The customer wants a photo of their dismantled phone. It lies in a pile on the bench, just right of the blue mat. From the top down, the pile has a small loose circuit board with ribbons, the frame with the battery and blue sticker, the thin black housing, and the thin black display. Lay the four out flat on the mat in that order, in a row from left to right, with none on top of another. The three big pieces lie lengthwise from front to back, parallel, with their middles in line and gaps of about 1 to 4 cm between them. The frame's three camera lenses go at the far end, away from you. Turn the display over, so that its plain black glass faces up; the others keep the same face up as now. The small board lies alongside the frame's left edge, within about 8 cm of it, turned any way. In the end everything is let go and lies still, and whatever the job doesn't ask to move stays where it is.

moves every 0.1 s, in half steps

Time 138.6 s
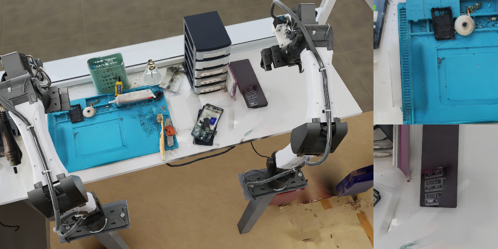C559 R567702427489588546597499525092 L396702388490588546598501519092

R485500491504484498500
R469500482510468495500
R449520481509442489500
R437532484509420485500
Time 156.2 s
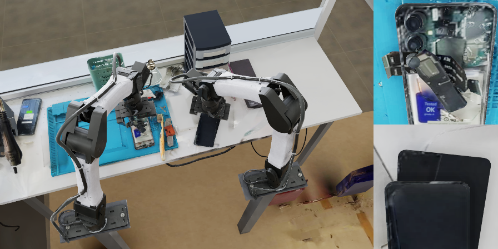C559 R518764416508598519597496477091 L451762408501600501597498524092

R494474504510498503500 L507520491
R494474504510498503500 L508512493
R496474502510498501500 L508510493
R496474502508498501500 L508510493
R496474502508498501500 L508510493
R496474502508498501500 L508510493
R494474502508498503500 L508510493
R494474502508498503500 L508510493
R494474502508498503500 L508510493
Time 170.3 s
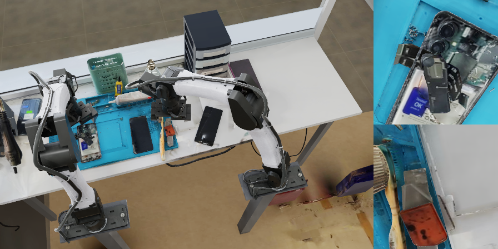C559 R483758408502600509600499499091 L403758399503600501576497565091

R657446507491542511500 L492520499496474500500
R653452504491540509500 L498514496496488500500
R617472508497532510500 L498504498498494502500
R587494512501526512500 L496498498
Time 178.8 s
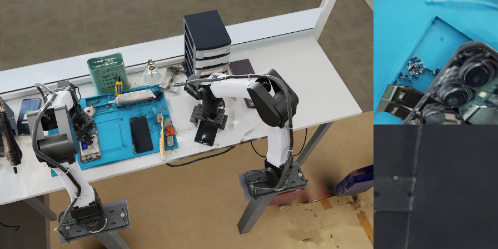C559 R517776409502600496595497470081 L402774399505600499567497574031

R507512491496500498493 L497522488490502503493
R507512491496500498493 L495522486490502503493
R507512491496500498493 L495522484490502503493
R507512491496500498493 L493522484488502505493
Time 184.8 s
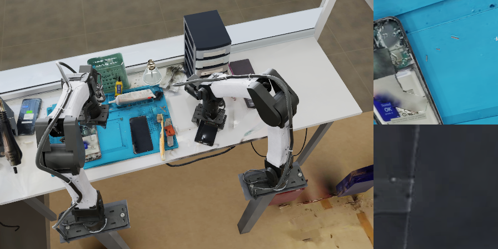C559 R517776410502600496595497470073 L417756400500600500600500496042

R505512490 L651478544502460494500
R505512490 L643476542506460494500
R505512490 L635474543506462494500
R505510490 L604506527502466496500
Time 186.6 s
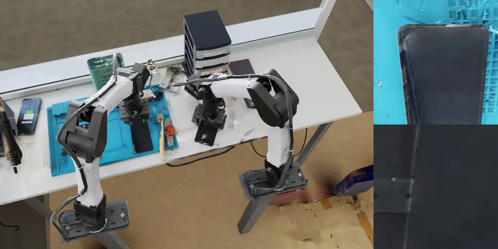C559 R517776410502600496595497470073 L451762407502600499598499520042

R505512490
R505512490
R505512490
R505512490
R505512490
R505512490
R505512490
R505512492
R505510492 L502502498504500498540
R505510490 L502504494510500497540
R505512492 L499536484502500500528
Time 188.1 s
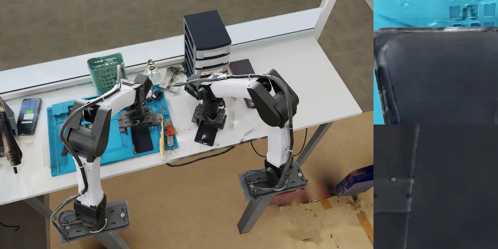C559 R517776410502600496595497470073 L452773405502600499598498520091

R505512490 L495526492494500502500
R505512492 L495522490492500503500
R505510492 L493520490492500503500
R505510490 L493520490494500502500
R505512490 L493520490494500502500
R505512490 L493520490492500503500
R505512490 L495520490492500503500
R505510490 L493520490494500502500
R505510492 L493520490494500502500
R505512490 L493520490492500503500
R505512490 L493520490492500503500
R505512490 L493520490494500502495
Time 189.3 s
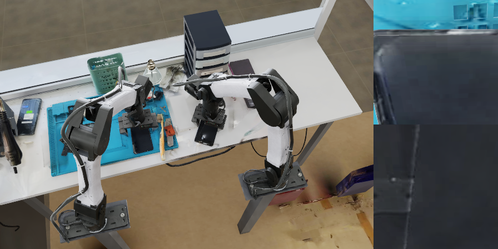C559 R517776410502600496595497470073 L452775405502600498598498520090

R505512490 L493520490494500502495
R505512490 L493520490492500505493
R505512490 L493518490492500505493
R505512492 L491518491494500504493
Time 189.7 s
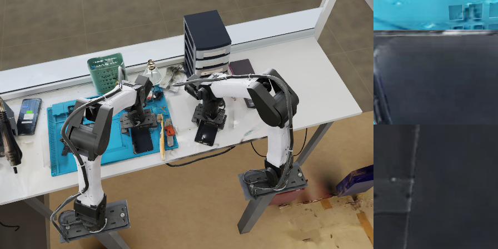C559 R517776410502600496595497470073 L452775405503600498598498520082

R505512490 L491518491494500504493
R505512490 L491518489492500505493
R505512490 L491518489492500505493
R505512490 L493518488494500504493
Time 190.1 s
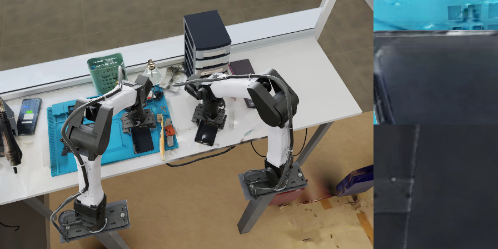C559 R517776410502600496595497470073 L453775405503600498598498520073

R505512490 L491518489494500504493
R505512492 L491518489494500504493
R505512490 L491518489494500504495
R505512490 L491518489494500504495
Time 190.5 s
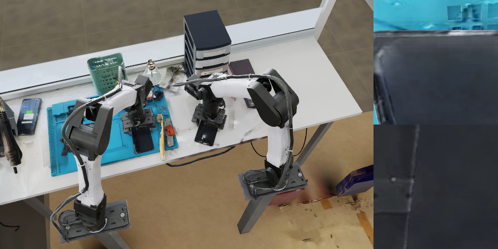C559 R517776410502600496595497470073 L453775405503600498598498520070

R505512490 L491518489494500504506
R505512492 L491520489494500504500
R505512490 L491518489494500504500
R505512490 L491518489494500504500
R505512490 L491518489494500504500
R505512490 L491518489494500504500
R505512490 L491518489494500504500
R505510490 L491518489494500504500
R505512490 L491518489494500504500
R505512492 L491518489494500504500
R505512490 L491518489494500504500
R505512490 L491518489494500504500
R505512492 L491518489494500504500
R505512490 L491518489494500504500
R505512490 L491518489494500504500
R505512490 L491518489494500504500
R505512490 L491518489494500504500
R505512490 L491518489494500504500
R505512490 L491518489494500504500
R505512490 L491518489494500504500
R505512490 L496486498502500500490
R505512490 L503456508512500495490
R505512490 L503444508516500495490
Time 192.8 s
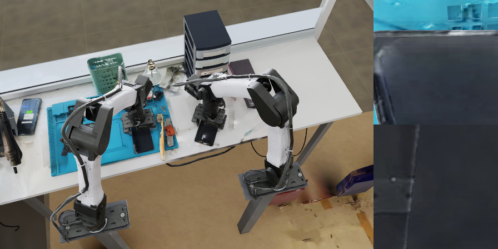C559 R517776410502600496595497470073 L453775405503600498598498520070

R505512490 L500430506520500493490
R505512492 L475412514516496495490
R505512490 L449400517508494499490
R505512490 L402432511504494502490
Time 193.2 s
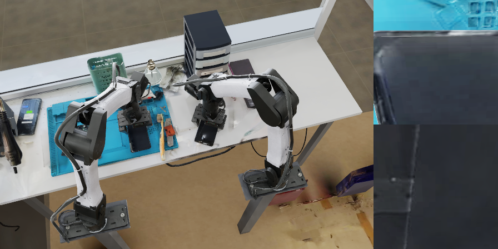C559 R517776410502600496595497470073 L448767404503600498597498523070

R505512490 L368460511512494501490
R505512490 L371504497506498502490
R505512490 L393538487500504502490
R505512490 L437542494500510502490
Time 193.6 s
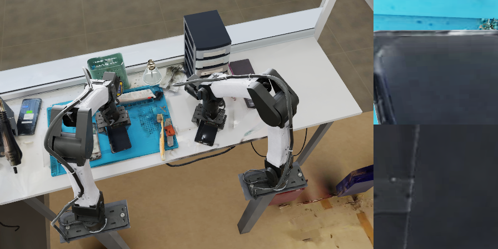C559 R517776410502600496595497470073 L430770403503600499596497529070

R505512490 L466536496500510502490
R505512490 L484524499500508502490
R505512490 L486514499498506502490
R505512490 L492506499498506502490
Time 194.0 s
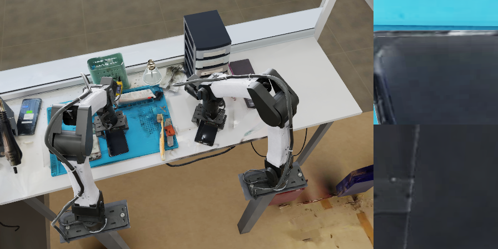C559 R517776410502600496595497470073 L428775402503600497596498526070

R505512490 L498506498498506502490
R505512490 L498506498498506502490
R505512490 L494506498498506502490
R505510492 L494506498498506502490
R505510490 L494506498498506502490
R505512490 L494506498498506502490
R505512490 L494506498498506502490
R505512490 L494506498498506502490
R505512490 L494506498498506502490
R502480494502500504490 L496500500498502502523
R496450496511500509490 L498494500500500500523
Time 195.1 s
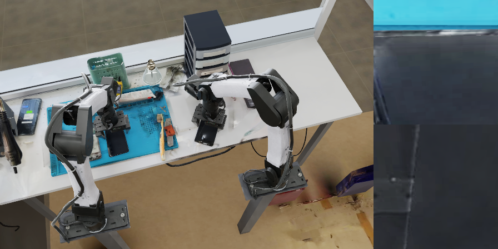C559 R517776410502600496595497470073 L429775402504600498597497526077

R496438496515500513490 L494478502506500502514
R492430501517500517490 L486460505512498503500
R482414497511496509490 L486448505516498503500
R469398492504492504490 L486434507522498501500
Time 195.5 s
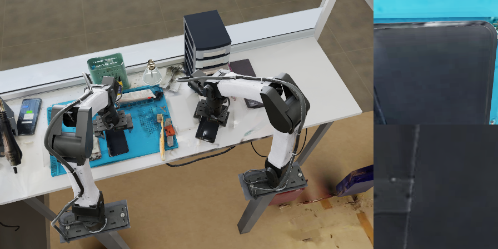C559 R518766408498600500595501470073 L431773402505600500597495524091

R456402499519476517490 L489400513520500501500
R448414504534462530490 L493374517514502499500
R460434499542450535490 L514374523531520488500
R470450494544444535490 L536386530556538474500
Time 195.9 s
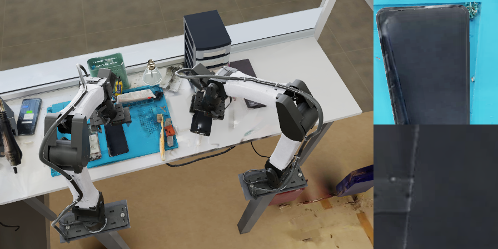C559 R510754410481597516597521488073 L432760403508599508597491521091

R478462496544444533490 L546400521568552465500
R480464497544444533490 L549420507568558463500
R476462494544440533490 L554432504566562461500
R473462490544438533490 L560434498566566463500
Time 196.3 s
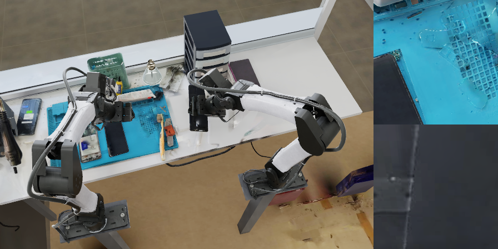C559 R506750412456584532590539522073 L439750407532587538595471488091

R471462488544438535490 L568430497570568463500
R469464486546436535490 L572426497572570461500
R467478482542434533490 L572438495568570461500
R464492478538432529490 L572450493563570460500
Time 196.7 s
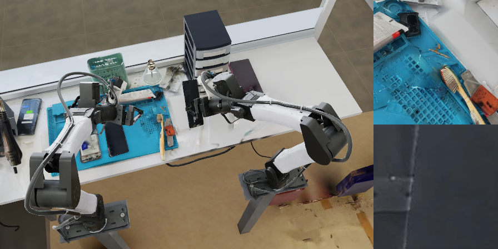C559 R502746415432563537571544555073 L450743410561560551578466448091

R464488474538432531490 L577446487565572459500
R462480473540432533490 L583442480565572457500
R462476469540430535490 L575442477559568460500
R464474466540430535490 L566446471554564464500
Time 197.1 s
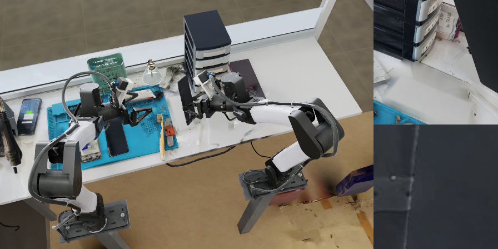C559 R497742416413540527543538582072 L461735413586525545550481416091

R462462471545428537490 L556456472542554469500
R458450477549428539490 L550466471532548474500
R462452475547430539490 L545466481521538479500
R466452474547432539490 L541462491515532485500
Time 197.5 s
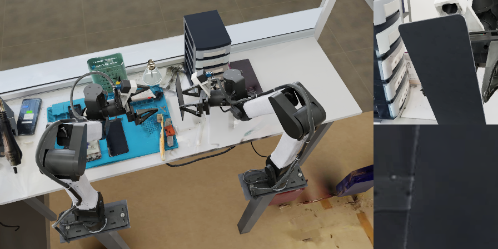C559 R491737417401515507510518598072 L469729412596504528528499404091

R474460472538442531490 L540468497507522489500
R480472471528448524490 L538466505506514494500
R486476477519460517490 L524480500500508496500
R493480482513470511490 L510492495498502498500
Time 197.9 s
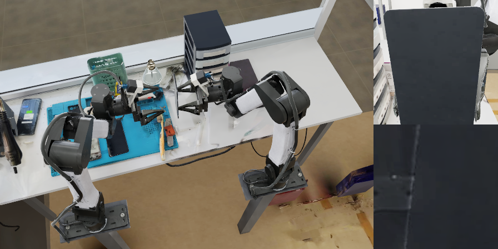C559 R487734414401503487487502599072 L474729411598501520520497402091

R501494480504480506490 L502490500
R505504480498486500490 L500490500
R503506484494490498490 L500490500
R503504488494492498490 L500490500
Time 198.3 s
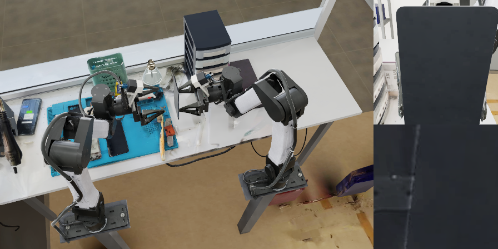C559 R488734413402502482482499598072 L475729411598501520520496402091

R503504490494494498490 L500490500
R503504490494494498490 L500490500
R503504492494494498490 L500490500
R501502492496494498490 L500490500
R501502492496496498490 L500490500
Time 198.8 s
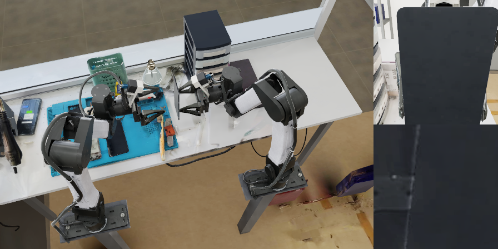C559 R488734413402502481481500598072 L475729411598501520520496402091

R501502492496496498490 L498490500
R501502492496496500490 L498490500
R501502492496496500490 L498490500
R501502492496496498490 L498490500
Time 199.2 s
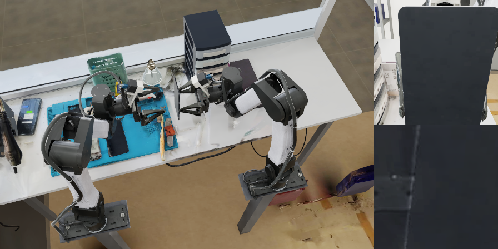C559 R488734413402501481481499598072 L475729411598501520520496402091

R501504492494496498490 L498490500
R501502492496496498490 L498490500
R501500492496496498490 L500490500
R502500494496496498490 L500492500
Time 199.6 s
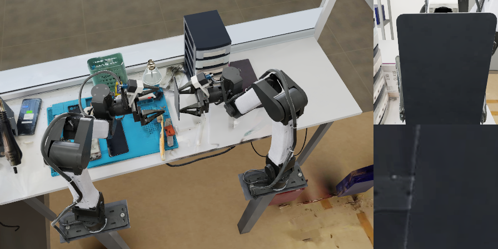C559 R488735412402502481481500598072 L475728411598501520520497402091

R502498494 L500494500
R502498494 L500496502
R502498494
R502498494
R502498494
R502498494
R502498494
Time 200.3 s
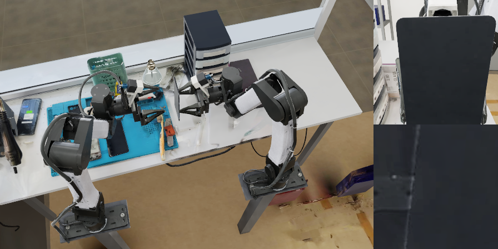C559 R488735412402502481481501598072 L475728411598501520520497402091

R500496494
R500496496
R500496498
R500496498
R500496498 L521490511506502500500
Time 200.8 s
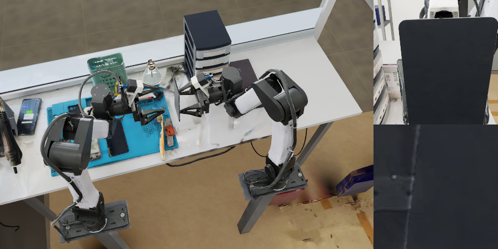C559 R488735412402502480480501598072 L475728411598501520520497402091

R500496498 L543482519510502497500
R500496498 L562484522510502497500
R500496498 L566502526
R500496498 L560520526494496500500
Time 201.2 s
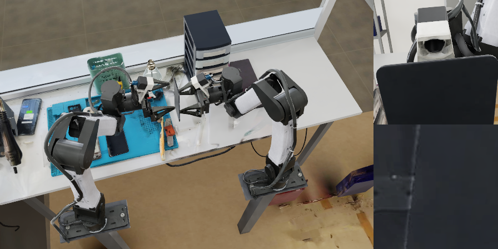C559 R488735412402502480480501598072 L485724412599498517517503402091

R500496498 L552522527492496501500
R500496498 L529530518490496501500
R500496498 L511538507490496503500
R500496498 L500534504490496503500
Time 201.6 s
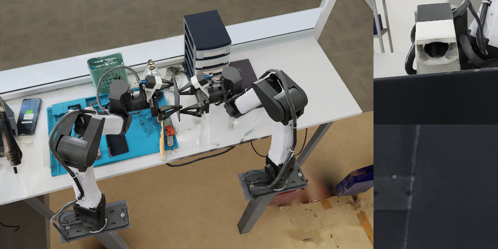C559 R488735412402502480480502598072 L489725413598498518518502402091

R500496500 L500532502490498503500
L502532500490498503500
R500496500 L502532500492500503500
L502532498492500503500
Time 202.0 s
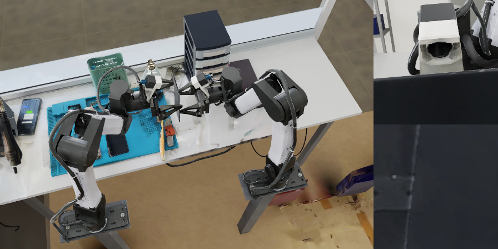C559 R488735412402502480480502598072 L489725414598498519519502402091

L502532498490500503500
L502532498490500503500
L502532498492500503500
L502532498492500503500
L502532498490500503500
L502532498490500503500
L502532498492502503500
L502532498492502503500
L502532496490502503500
L502532496490502503500
L502532496492502503500
L502532496492502503500
L502532498490502503500
L502532496490502503500
L502532496492502503500
L502532498492502503500
L502532498490502503500
L502532498490502503500
L502532496492502503500
L502532496492502503500
L500514498496500500464
L498494500500500500464
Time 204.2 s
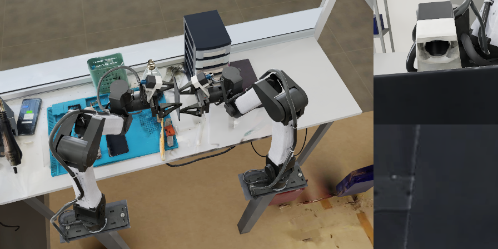C559 R488735412402502480481502598072 L490725414598498519519502402073

L498496502500500500483
L498496502500498500483
L496496502500498500483
L496496502
L498496502
L498496502
L496496504
L496496504
L496496502
L496496504
L496496502
L496496504
L496496504
L496496502
L498496502
L496496504
L496496504
L498496504
L498496502
L498496502
L496496504
L496498504
L498498502
L498498502
L496498504
L496498504
L498498502
L498498502
L496498504
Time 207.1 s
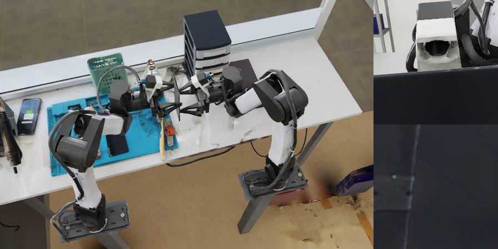C559 R488735412402502480480502598072 L490725413598499519519502402073

R502494494500500500521 L496498502
R501486488500500500521 L498498504
R501486492500502500513 L498498504
R500492500 L498498502
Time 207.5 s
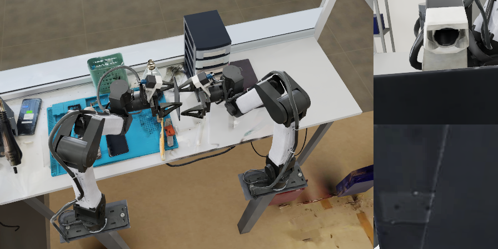C559 R489732410403501478478499597091 L490725414598499519519502402073

R500502504496506498500 L464486498502496500490
R498506504494508496500 L429476493502492500490
R498506504494508496500 L413494490489482509490
R498504506496508498500 L415522488471476518490
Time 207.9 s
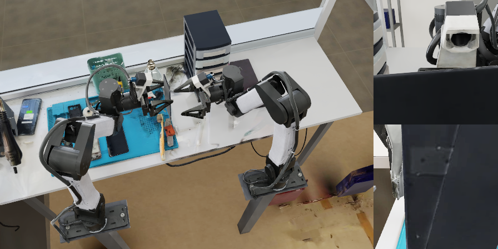C559 R489732410403502477477500597091 L480723413596503527527495404073

R498502506496508498500 L443528492468470524490
R498502506496508498500 L462516507474464528490
R498502506496508498500 L463522519468456534490
R498502506496508498500 L458528531463448539490
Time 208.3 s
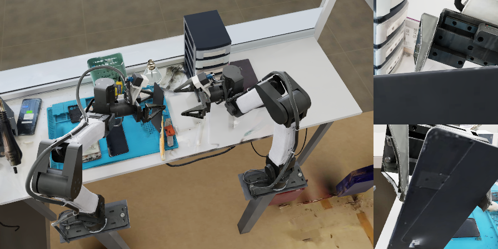C559 R489732410403502477477499597091 L473730410587530539547472416073

R498502506496508498500 L456544537455444543490
R498502506494508498500 L455562539449442546490
R498504504494508498500 L450564537445440546490
R498504504494506498500 L448562538443438544490
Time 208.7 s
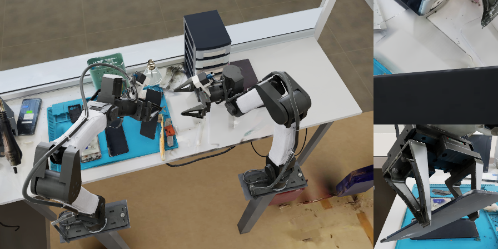C559 R489732410403502478478499597091 L466740411563564543574464444073

R498506504494506498500 L446562536441436544490
R498504502494506498500 L446560534441434544490
R498504502494506498500 L448560532441434544490
R498506502494506498500 L448560530443434542490
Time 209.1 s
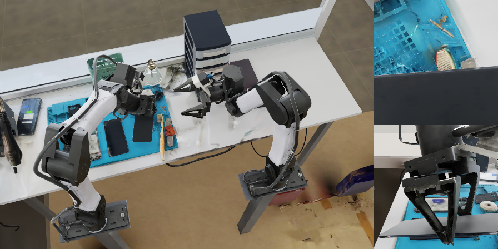C559 R489732410402502478478499598091 L458749412532591527594472482073

R498506502494504498500 L444566530445434542490
R500506502494504498500 L440574530445434540490
R500506502494504498500 L453598521458448533490
R500506502494504498500 L465620512472460524490
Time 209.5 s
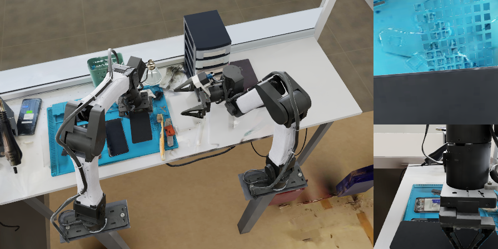C559 R489732410402502478478499598091 L452761414508600505599491514073

R498506502494504498500 L474604502483474515490
R498506502494504498500 L482586497489484509490
R500506502494504498500 L483564489488490507490
R500506502494504498500 L485554487486494507490
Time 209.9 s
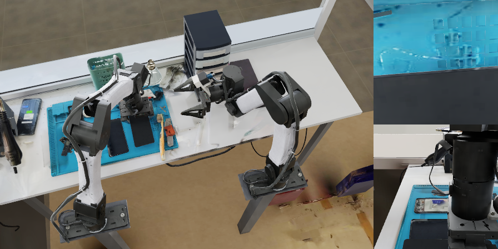C559 R489732410402501478478499598091 L451770415504600502598495520073

R498508502494504496500 L493550482486496505490
R498508502496504498500 L499548482486498505490
R498506502496504498500 L499542482488498505490
R498506502 L495536484490498505490
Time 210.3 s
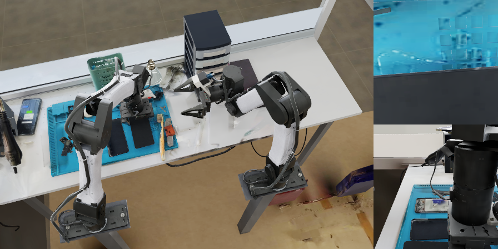C559 R489732410402501478478500598091 L451773415503600500598497521073

R498506502496504498500 L495532486490498505490
R498506502496504498500 L495532486490498503490
R498506502496504498500 L497532486490498503490
R498506502496504498500 L497532486490498503490
R498506502496504498500 L497532486490498503490
R498506502 L497532486490498503490
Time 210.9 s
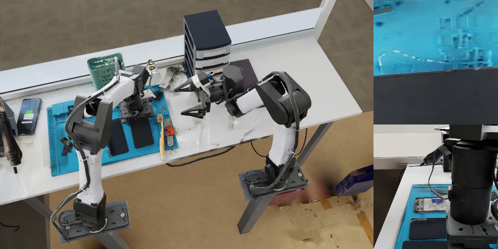C559 R489732411402502479479500598091 L451773415503600500598497521073

R500504500 L497532486490498503490
L497526488492498503490
L497516492
L500512494
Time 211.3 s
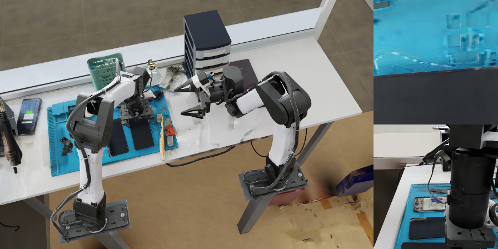C559 R489733411402502480480501598091 L450775414502600497598498521073

L500512494
L500512494
L500512494
L500512494
R510488499504502498500 L500502498498500500520
R520476499506504496500 L498494500500500500520
R536474502512508493500 L500474506506500498515
